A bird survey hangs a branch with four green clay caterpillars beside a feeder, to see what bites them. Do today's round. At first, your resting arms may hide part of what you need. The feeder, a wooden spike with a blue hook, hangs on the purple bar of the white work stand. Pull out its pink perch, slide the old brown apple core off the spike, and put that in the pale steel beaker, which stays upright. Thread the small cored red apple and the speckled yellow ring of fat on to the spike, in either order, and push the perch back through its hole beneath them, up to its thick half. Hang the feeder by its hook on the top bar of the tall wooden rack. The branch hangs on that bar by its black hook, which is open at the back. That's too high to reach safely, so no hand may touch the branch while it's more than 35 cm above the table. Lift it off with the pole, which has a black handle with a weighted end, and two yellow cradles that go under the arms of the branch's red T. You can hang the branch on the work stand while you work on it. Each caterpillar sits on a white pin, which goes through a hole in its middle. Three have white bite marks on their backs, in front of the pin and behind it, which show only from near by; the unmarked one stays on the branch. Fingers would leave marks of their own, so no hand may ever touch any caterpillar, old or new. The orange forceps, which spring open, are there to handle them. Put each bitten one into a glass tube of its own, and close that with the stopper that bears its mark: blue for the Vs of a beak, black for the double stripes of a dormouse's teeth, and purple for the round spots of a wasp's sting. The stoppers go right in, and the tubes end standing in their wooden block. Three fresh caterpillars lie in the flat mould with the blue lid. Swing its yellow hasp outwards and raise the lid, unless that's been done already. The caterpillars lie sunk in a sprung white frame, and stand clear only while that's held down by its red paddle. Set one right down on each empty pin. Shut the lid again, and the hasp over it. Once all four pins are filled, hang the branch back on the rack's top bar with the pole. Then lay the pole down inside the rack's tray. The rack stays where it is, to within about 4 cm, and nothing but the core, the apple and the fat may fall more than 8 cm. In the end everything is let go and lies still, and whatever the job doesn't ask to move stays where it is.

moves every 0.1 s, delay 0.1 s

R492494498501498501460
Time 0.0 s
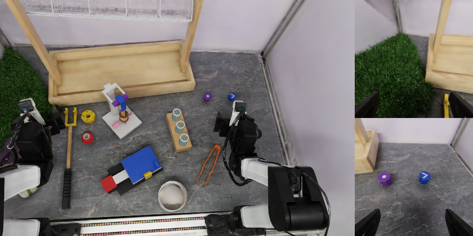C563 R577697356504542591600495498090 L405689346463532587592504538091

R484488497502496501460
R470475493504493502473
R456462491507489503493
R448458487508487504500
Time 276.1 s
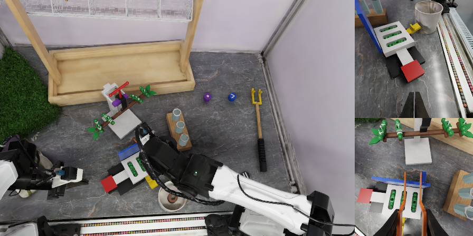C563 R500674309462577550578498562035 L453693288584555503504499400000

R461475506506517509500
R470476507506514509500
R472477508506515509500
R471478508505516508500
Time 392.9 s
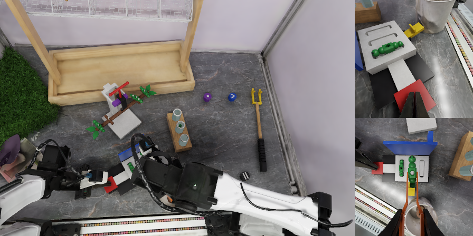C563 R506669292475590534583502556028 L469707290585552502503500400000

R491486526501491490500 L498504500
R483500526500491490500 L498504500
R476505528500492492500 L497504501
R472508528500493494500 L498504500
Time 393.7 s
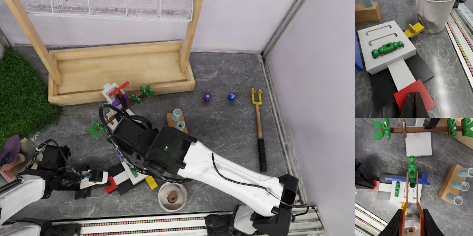C563 R493665310480591537576491564028 L469707290585552502503500400000

R479506516499496500500 L498504500
R481506515499497501500 L497504500
R481507516 L497504500
R484509514 L498504500
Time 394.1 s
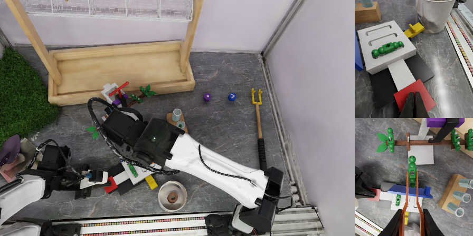C563 R488665314479590537575490566028 L469707290585552502503500400000

R485508512 L498504500
R486507511 L498504500
R487507510 L497504500
R487507510 L498504500
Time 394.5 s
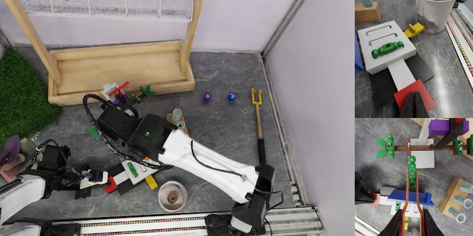C563 R486667317479591537575490566028 L469707290585552502503500400000

R487508511 L498504500
R488507510 L498504500
R491507508 L497504501
R493506505 L497504500
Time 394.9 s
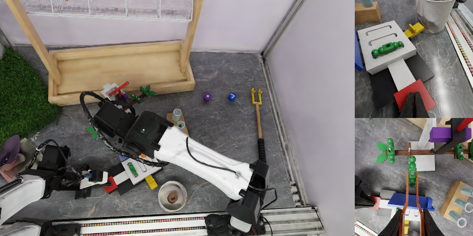C563 R484667318479591537574490566028 L469707290585552502503500400000

R493505504 L498504500
R493505504 L498504500
R493505504 L498504500
R495505503 L498504500
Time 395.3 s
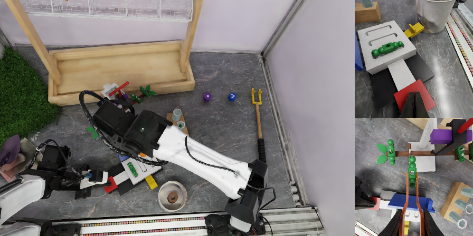C563 R483668319479591537574490566028 L469707290585552502503500400000

R497504502 L498504500
R498501501 L498504500
L497504500
L497504501
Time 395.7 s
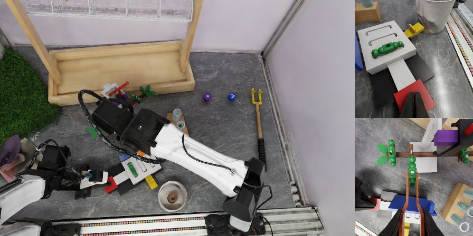C563 R482669320478591535574492567028 L469707290585552502503500400000

L498504500
L498504500
L498504500
R497500505 L498504500
R494500510500500499500 L498504500
R490499514 L498504500
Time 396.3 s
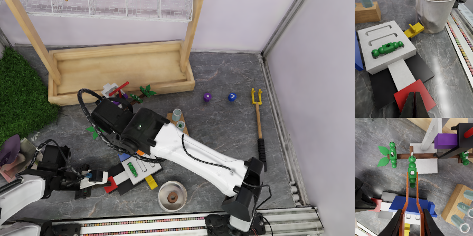C563 R480668321477591536574492567028 L469707290585552502503500400000

R492500513 L497504501
R495501509 L497504501
R499502503498499497500 L498504500
R501503501498499497500 L498504500
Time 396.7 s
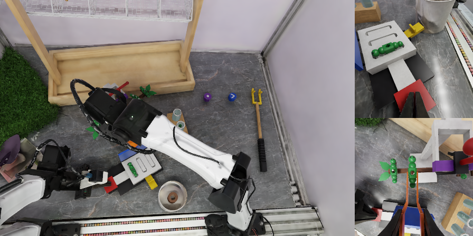C563 R476667326476590537574492567028 L469707290585552502503500400000

R501504501498499497500 L498504500
R500504503 L498504500
R500505502 L498504500
R502507500 L498504500
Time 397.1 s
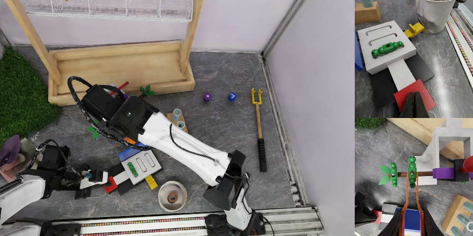C563 R474668328477590537574492567028 L469707290585552502503500400000

R503509498 L497504501
R504509497 L497504500
R504509497 L498504500
R504508497 L498504500
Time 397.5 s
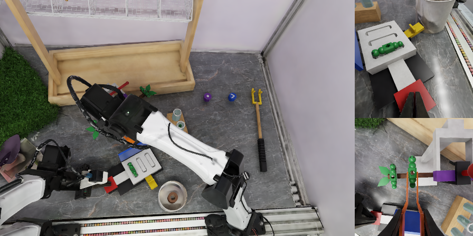C563 R474669328477590536573492567028 L469707290585552502503500400000

R503506498 L498504500
R502505498 L498504500
R502504498 L498504500
R502501499 L498504500
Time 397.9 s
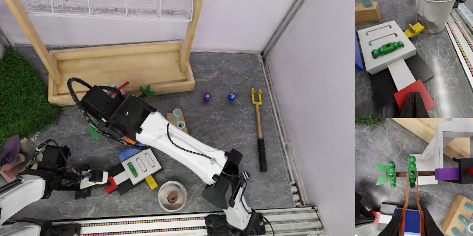C563 R475670328478591535573491567028 L469707290585552502503500400000

L497504500
L497504500
R500498500 L498504500
R500498499 L498504500
R500498499 L498504500
R500498500 L498504500
R500498500 L498504500
L498504500
L497504501
R500500500 L497504501
R500501500 L498504500
R500503500 L498504500
R500504500 L498504500
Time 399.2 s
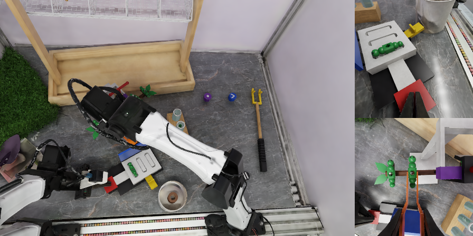C563 R475671328479591535573491568029 L469707290585552502503500400000

R499504500 L498504500
R498503500 L498504500
R497502501 L498504500
R497503501502500503500 L497504501
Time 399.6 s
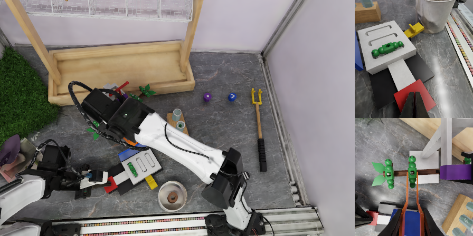C563 R475674328480592534573491568029 L469707290585552502503500400000

R497501501502500503500 L497504501
R499501500 L498504500
R499497500502500503500 L498504500
R500497499 L498504500
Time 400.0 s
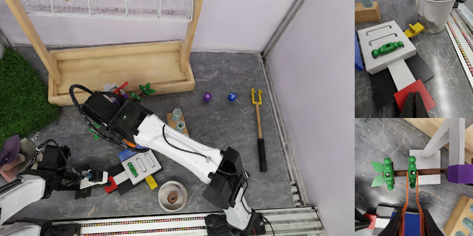C563 R475677328480592535573491568029 L469707290585552502503500400000

R500497499 L498504500
R500496499 L498504500
R501495499 L498504500
R501495498 L497504500
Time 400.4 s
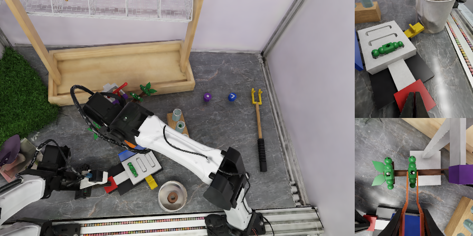C563 R474678328479591535573491567029 L469707290585552502503500400000

R501495498 L498504500
R501495498 L498504500
R500495499 L498504500
R500496499 L497504500
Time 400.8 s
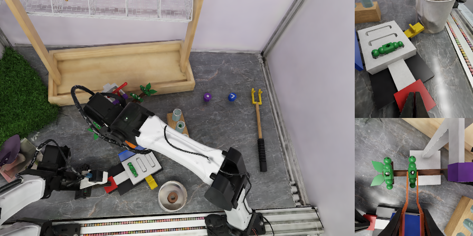C563 R475677328479591535573491567029 L469707290585552502503500400000

R499497500 L497504500
R499499500 L498504500
L498504500
L498504500
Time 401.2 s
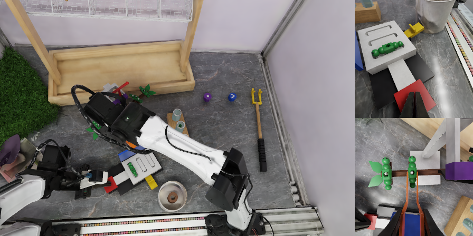C563 R475677328478591535573491568029 L469707290585552502503500400000

L498504500
R500499501500500500506 L498504500
R500499501500500500506 L498504500
L497504501
L497504501
L498504500
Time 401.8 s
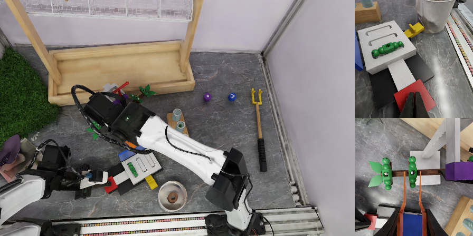C563 R475677328478591535573491568035 L469707290585552502503500400000

L498504500
R500495500499500499500 L498504500
R501491499 L498504500
R504488494 L498504500
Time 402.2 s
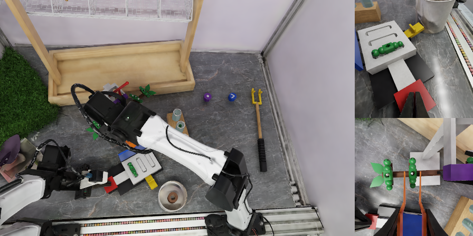C563 R474673328476590537573492567035 L469707290585552502503500400000

R509493488499501497500 L498504500
R520497479498500496500 L497504501
R528493474498500498500 L497504500
R538490479499498501500 L498504500
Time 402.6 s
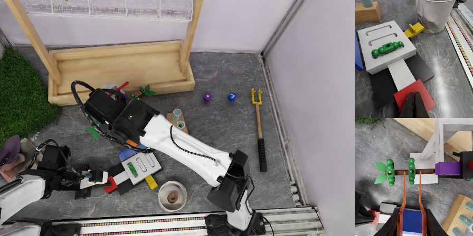C563 R477671326477591536573492568035 L469707290585552502503500400000

R541488489500497505500 L498504500
R539492499500496506500 L498504500
R537495509500494508500 L498504500
R535499514501492509500 L498504500
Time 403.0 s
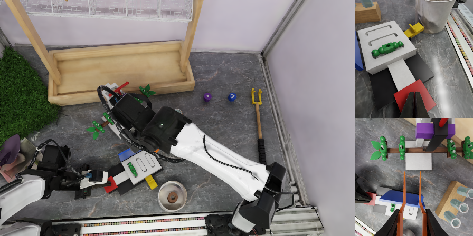C563 R491665321473590535573495569035 L469707290585552502503500400000

R535501514501490510500 L498504500
R520501509502491508500 L497504500
R510504517504489509500 L497504500
R506510525506488509500 L498504500
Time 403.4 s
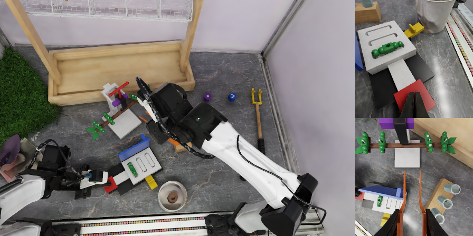C563 R504664327465587535571500571035 L469707290585552502503500400000

R510517533506487510500 L498504500
R508517540508488510500 L498504500
R498513537509488511500 L497504501
R490512532509488510500 L498504500
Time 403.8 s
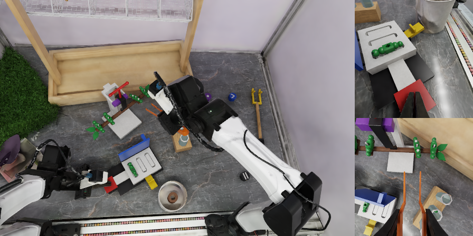C563 R510668337456582536566502575035 L469707290585552502503500400000

R484516526506490508500 L498504500
R483520521503492505500 L498504500
R484520517502494503500 L497504501
R487517513501495503500 L498504500
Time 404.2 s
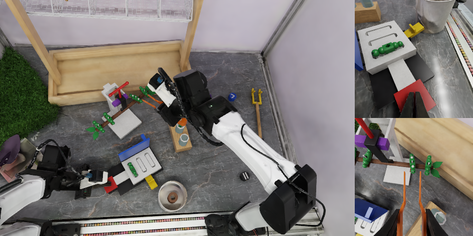C563 R506670345447576538560501580035 L469707290585552502503500400000

R489515511500497502500 L498504500
R489515509 L498504500
R489516508 L497504500
R488515508 L498504500
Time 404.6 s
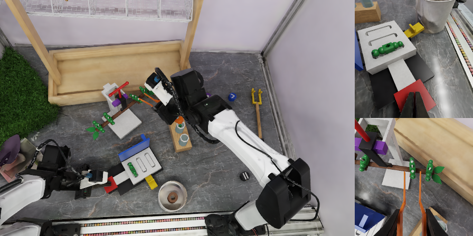C563 R504672347446575538559501581035 L469707290585552502503500400000

R488513509 L498504500
R489510508 L498504500
R490509507 L497504501
R492508504 L498504500
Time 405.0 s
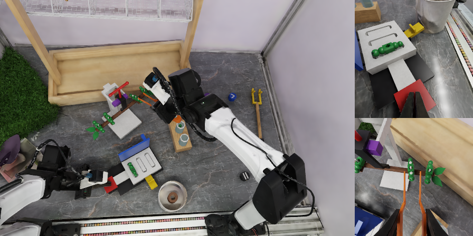C563 R503674349446575538559501581035 L469707290585552502503500400000

R492508504 L498504500
R493508503 L498504500
R493508503 L497504501
R494508502 L497504500
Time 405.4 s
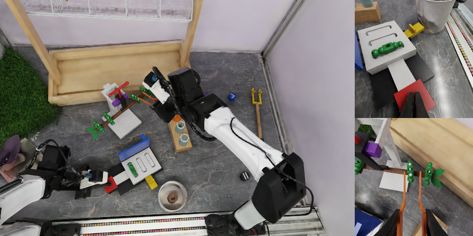C563 R503674349446575538559501581035 L469707290585552502503500400000

R495504500 L498504500
R496501499 L498504500
R498499499 L498504500
L498504500
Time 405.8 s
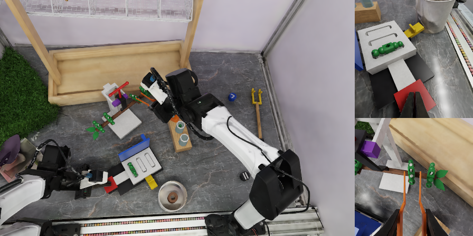C563 R501676350445575537558502581035 L469707290585552502503500400000

L498504500
L498504500
L497504500
R498502502 L497504500
R496504503 L498504500
R494507504 L498504500
R493510503 L498504500
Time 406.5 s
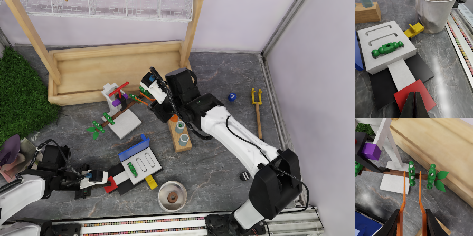C563 R500676350445575537558502582035 L469707290585552502503500400000

R495507502 L498504500
R498504502 L498504500
R500502502 L498504500
R501503501 L497504500
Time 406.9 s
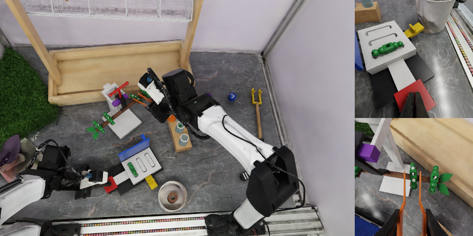C563 R499678351444575537558503582035 L469707290585552502503500400000

R501505501 L497504500
R500508502501500499500 L498504500
R500511502 L498504500
R501515501 L498504500
